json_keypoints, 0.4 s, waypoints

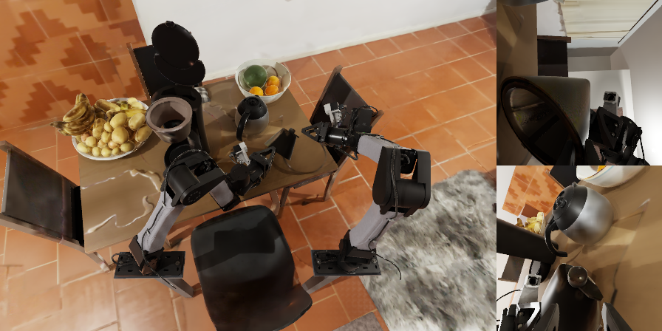R 421 -215 140, 50 78 -38, 32 -57 -76, 39. L 362 -87 107, 76 -64 9, -7 5 100, 11. Camera -186 19 885, 53 -2 -85, -1 -100 2
{"right": {"points": [361.2, -308.7, 185.9, 411.2, -198.1, 162.7, 430.2, -231.8, 118.1]}, "left": {"points": [270.0, -10.0, 96.1, 360.6, -85.9, 122.0, 362.8, -87.5, 91.4]}}

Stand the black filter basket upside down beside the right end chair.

{"right": {"points": [361.1, -308.7, 185.8, 411.0, -197.9, 162.8, 430.1, -232.0, 117.6]}, "left": {"points": [272.3, -13.2, 94.2, 363.4, -88.9, 115.9, 364.9, -90.2, 96.0]}}
